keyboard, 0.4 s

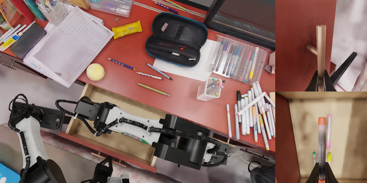R -120 859 42, -13 99 2, 35 2 94, 11. L -123 959 -131, 24 71 67, -25 71 -66, 9. Camera 1027, 0 99 17, 100 0 0

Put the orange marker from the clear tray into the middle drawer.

R> a1 f59 x11 L> x9
